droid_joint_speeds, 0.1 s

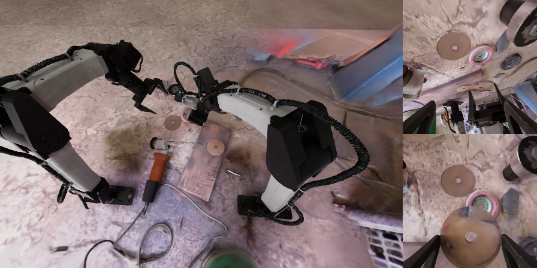R joints 34 110 82 -34 -16 -41, 357 -10 104, 20 48 -85, 97 -22 11, 82. L joints -13 112 98 -68 31 -71, 372 135 158, 0 -53 -85, 82 -48 30, 94. Camera 22 -81 626, 41 5 -91, 7 -100 -3

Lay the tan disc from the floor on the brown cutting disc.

[0.14, -0.11, -0.31, 0.65, 0.01, 0.35, 0.55, -0.08, 0.24, 0.17, -0.12, 0.07, -0.35, 0.00]
